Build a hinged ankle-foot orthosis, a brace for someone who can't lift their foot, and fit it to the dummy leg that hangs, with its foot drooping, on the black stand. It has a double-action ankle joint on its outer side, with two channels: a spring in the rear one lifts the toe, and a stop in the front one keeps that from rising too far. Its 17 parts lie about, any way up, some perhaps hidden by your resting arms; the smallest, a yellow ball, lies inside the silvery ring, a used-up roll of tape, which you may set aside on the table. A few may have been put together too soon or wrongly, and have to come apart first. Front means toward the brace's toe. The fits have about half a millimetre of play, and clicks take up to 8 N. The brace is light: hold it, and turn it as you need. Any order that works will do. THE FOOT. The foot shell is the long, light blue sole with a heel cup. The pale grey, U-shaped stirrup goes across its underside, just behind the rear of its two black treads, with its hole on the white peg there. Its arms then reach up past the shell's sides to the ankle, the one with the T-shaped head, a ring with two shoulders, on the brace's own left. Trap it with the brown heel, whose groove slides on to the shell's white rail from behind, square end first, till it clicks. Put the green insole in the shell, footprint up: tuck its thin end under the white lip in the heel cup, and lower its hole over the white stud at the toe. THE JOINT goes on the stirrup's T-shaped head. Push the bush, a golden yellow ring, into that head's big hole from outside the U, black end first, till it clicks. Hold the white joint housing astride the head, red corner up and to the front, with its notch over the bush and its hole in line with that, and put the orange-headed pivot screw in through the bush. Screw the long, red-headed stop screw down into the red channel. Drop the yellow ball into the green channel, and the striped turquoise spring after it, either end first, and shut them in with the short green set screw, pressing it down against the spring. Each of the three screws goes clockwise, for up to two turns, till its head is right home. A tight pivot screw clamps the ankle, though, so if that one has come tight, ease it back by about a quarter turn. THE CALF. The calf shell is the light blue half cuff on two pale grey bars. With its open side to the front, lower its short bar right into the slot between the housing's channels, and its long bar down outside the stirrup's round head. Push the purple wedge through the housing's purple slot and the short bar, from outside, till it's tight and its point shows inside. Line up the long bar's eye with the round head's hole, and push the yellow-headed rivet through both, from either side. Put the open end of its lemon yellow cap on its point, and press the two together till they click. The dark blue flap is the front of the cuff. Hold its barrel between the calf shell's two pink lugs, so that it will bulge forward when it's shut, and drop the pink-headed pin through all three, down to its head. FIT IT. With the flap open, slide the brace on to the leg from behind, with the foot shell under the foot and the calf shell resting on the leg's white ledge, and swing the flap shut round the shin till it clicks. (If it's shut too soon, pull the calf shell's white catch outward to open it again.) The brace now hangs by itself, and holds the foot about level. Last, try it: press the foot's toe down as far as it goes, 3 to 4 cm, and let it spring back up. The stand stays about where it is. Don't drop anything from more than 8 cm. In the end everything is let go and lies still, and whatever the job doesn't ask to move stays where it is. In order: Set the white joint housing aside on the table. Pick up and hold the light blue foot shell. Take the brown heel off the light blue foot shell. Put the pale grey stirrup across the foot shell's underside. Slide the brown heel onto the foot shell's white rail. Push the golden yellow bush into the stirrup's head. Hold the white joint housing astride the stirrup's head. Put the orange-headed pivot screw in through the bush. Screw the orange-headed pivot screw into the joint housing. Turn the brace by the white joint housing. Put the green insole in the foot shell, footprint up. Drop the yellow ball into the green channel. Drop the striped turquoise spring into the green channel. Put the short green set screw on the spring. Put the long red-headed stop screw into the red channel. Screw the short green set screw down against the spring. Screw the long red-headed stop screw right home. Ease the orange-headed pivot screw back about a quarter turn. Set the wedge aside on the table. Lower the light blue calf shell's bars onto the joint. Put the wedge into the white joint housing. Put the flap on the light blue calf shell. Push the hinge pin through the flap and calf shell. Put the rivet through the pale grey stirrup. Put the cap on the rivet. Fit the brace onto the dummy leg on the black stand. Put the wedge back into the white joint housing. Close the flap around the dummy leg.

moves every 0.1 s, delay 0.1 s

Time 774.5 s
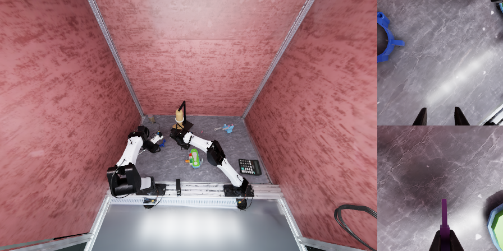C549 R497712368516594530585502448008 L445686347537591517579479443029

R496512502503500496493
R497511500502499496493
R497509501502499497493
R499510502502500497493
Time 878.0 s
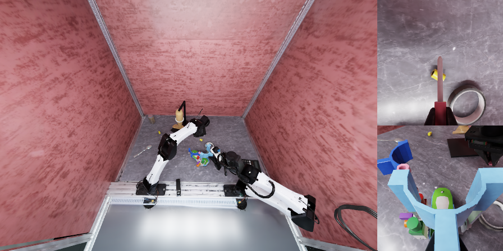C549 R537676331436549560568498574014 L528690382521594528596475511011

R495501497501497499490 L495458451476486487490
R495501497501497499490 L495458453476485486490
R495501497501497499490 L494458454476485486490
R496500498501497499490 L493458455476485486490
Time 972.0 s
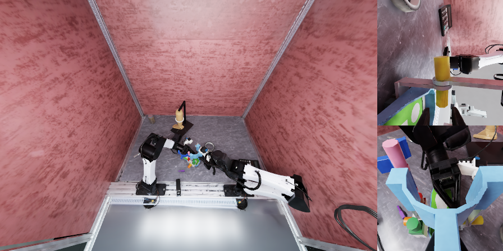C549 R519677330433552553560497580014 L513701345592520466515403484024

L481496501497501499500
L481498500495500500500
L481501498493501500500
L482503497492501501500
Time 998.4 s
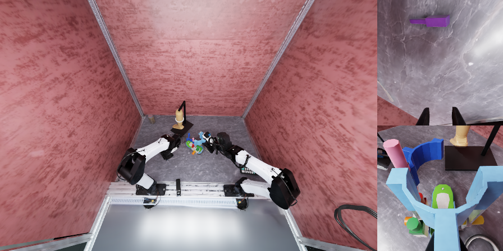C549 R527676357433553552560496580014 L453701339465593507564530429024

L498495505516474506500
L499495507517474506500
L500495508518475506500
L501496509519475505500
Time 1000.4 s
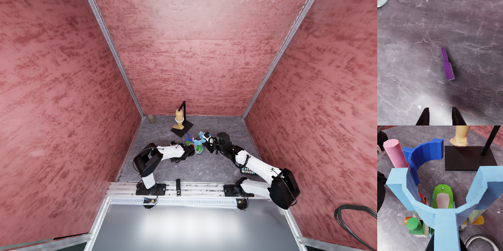C549 R527676357433553552560496580014 L468709344452578539583526550024

L499500510522490501500
L499499510523490501500
L498499509521492502500
L497500509523492502500
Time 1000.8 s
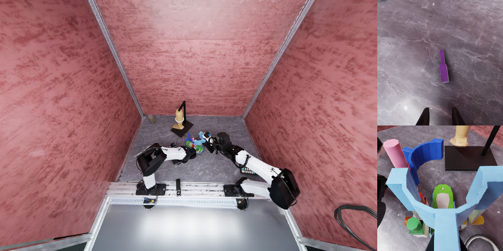C549 R527676357433553552560496580014 L470711345450573546577514562024

L495500509526491502500
L495498508521494503500
L495495508516497503500
L496492508511499504500
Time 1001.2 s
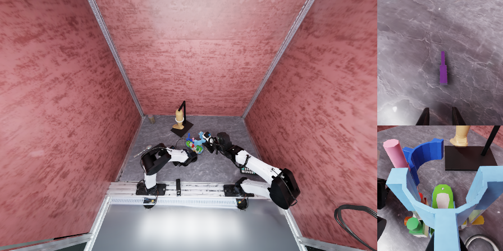C549 R527676357433553552560496580014 L470713346447566553572502569024

L495492506508500505500
L495492505506501505500
L496493505505502506500
L496494504503502506500
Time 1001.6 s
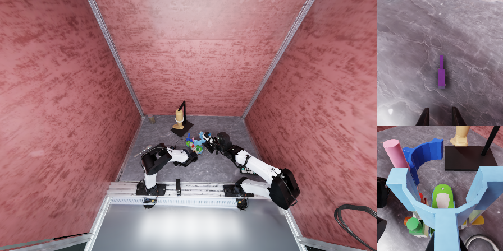C549 R527676357433553552560496580014 L470712347447564556571498570024

L496496502502501505500
L497497501501501503500
L498497500
L498498499
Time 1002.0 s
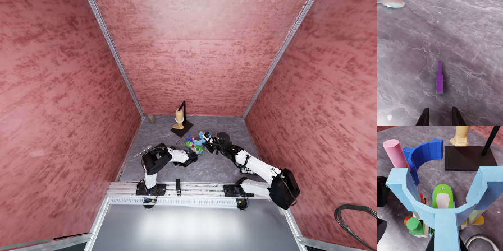C549 R527676357433553552560496580014 L469711348446560558572499569024

L498499498
hold
hold
hold
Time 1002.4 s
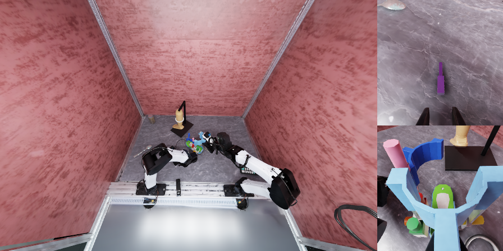C549 R527676357433553552560496580014 L469711348445560558572500569024

hold
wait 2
L496503505
L492506510499500498500
L491508513
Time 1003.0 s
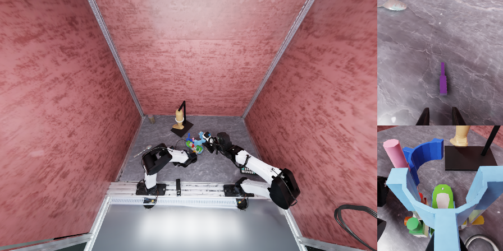C549 R527676357433553552560496580014 L467712347444560557573502568024

L493507516500499496500
L499505514501500496500
L501505512501500496500
L501505511501500496500
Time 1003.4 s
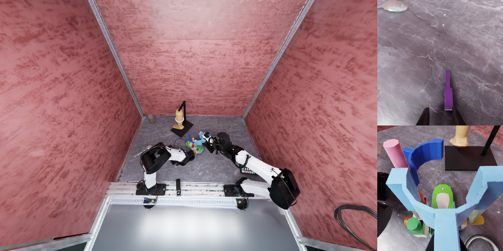C549 R527676357433553552560496580014 L464714350444561556573503569024

L499506511501500496500
L498507511501500496500
L499507511502500496500
L501505510502500496500
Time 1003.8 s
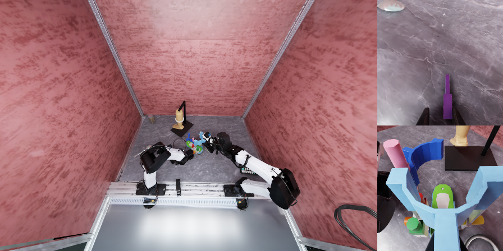C549 R527676357433553552560496580014 L462715352444561556573503569024

L503504509502500496500
L503502507502499496500
L503502506502499497500
L502502506502499497500
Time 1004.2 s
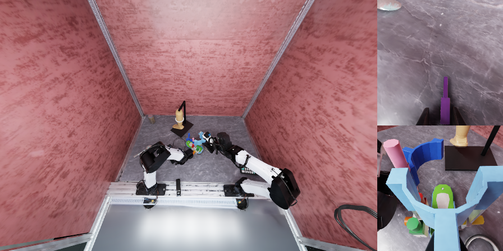C549 R527676357433553552560496580014 L462716352445562557573503568024

L502502505502499497500
L502502505501499497500
L501501503
L501501501
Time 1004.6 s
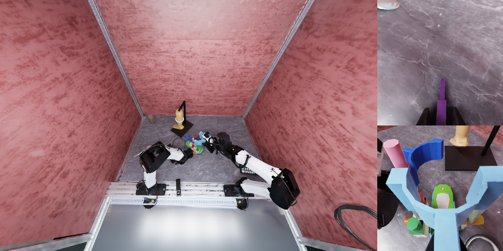C549 R527676357433553552560496580014 L463716354446562557573500569024

hold
hold
hold
hold
hold
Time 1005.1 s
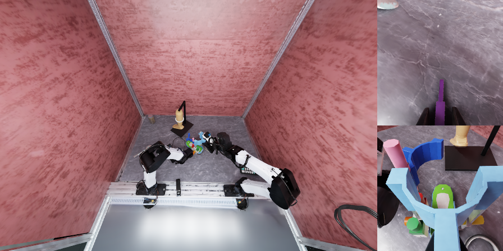C549 R527676357433553552560496580014 L463716354446562557572500569024

L501501499500500500475
L501500500500500500475
L501500500500500500491
L500500500500500500493
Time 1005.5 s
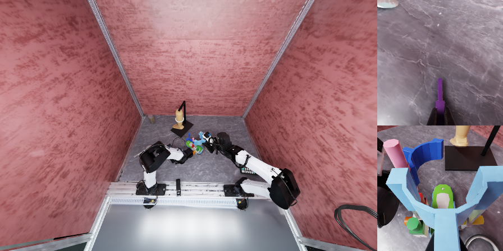C549 R527676357433553552560496580014 L463716354446562557572500569008

L500500500500500500493
L500500500500500500493
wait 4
L503488498500502500493
L506475496501504500493
L514473490503512501493
L522475486505518501493
L524484483505523503493
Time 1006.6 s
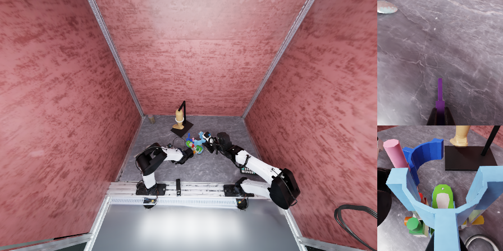C549 R527676357433553552560496580014 L467710351453563562578496562008

L522488484506524504493
L523487490507524502493
L525484494508524500493
L525483497508525499493
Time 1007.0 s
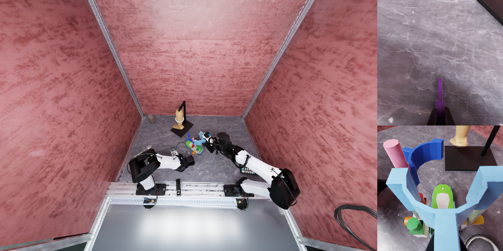C549 R527676357433553552560496580014 L474709344470562573592497540008

L525484497508525499493
L524486497507526498493
L525487497506526497493
L526489497505526496493
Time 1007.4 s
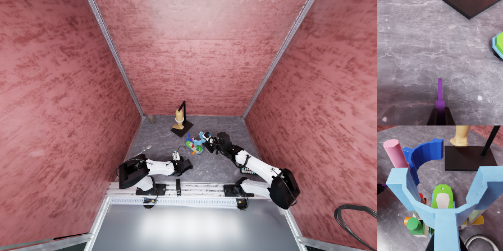C549 R527676357433553552560496580014 L478706342490559580599496516008

L528490497505527495493
L531489497505528495493
L533487498505528494493
L538481499506529494493
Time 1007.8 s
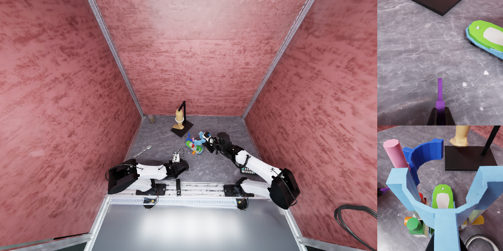C549 R527676357433553552560496580014 L482706339511558581599495491008

L540478499507529494493
L540475499508529494493
L540473498509528494493
L541470498510528494493
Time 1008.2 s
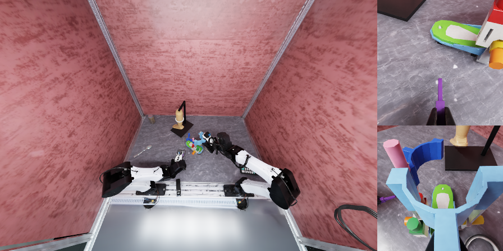C549 R527676357433553552560496580014 L491703338532556576593495464008

L542466497511528494493
L535469501510521493493
L529471505509515492493
L524473509507509492493
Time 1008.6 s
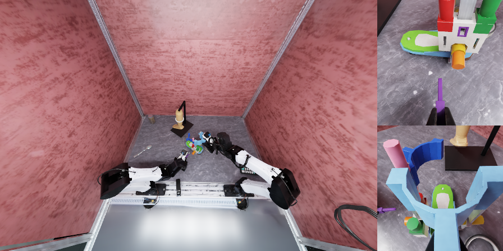C549 R527676357433553552560496580014 L498700336547553570584497445008

L522474511506506491493
L522474512506505491493
L523471513506504490493
L522471512506503490493
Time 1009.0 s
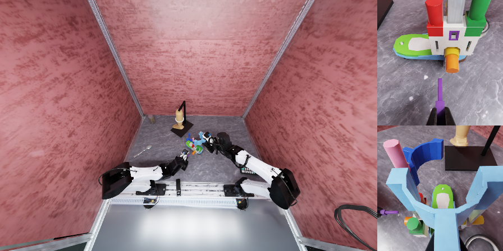C549 R527676357433553552560496580014 L500700337549554568581499442008

L520471510506503490493
L517473509506502490493
L515475508506501490493
L515475508506501490493
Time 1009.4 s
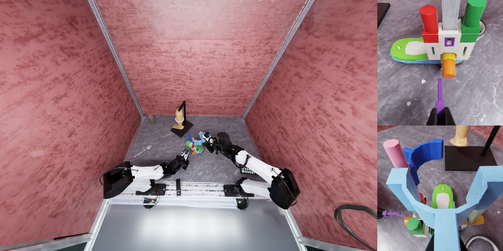C549 R527676357433553552560496580014 L501699338551554568581499441008

L515475508506501490493
L514477508505501491493
L511481506504501492493
L506488504503500495493
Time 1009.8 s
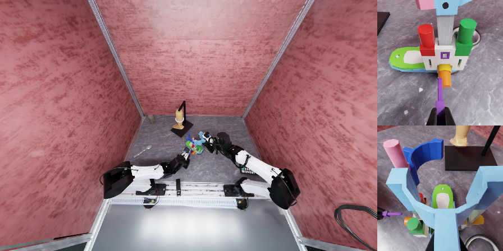C549 R527676357433553552560496580014 L504694340554548569580496440008

L503494501501500497493
hold
hold
hold
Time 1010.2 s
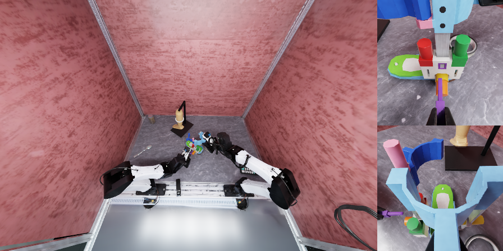C549 R527676357433553552560496580014 L505692340556546569580494440008

hold
L503501502498500501493
L505502504497501503493
L505503504497501503493
L503507504496501505493
L501510502496501506493
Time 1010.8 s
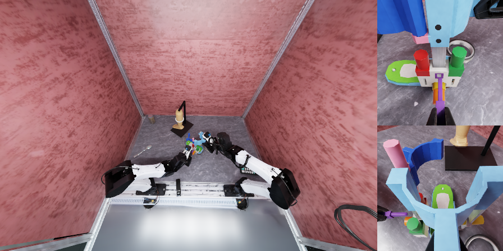C549 R527676357433553552560496580014 L508690342557545569579493439008

L500510502496501506493
L499510502497501505493
L499510502498500505493
L499510501498500504493
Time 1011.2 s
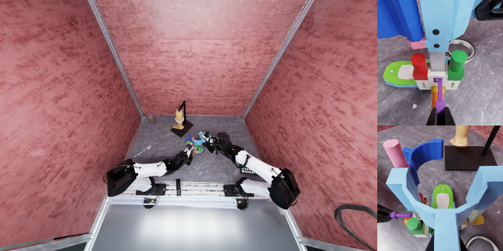C549 R527676357433553552560496580014 L509691343556548568579493439008

L498507500499500504493
L498505500499500503493
L498505499499501503493
L497505499499500503493
L497506499499500503493
L497505499499500503493
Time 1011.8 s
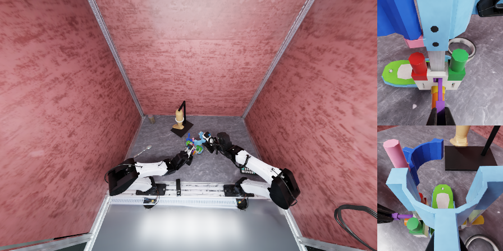C549 R527676357433553552560496580014 L509692343555549568579494439008

L497505500
L498504500
L499502500
hold
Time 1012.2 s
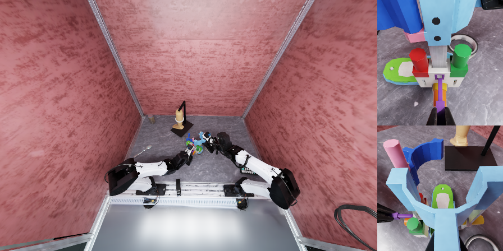C549 R527676357433553552560496580014 L508693343554550567579495439008

hold
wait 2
L501499502
L503499503
L503499505499500500493
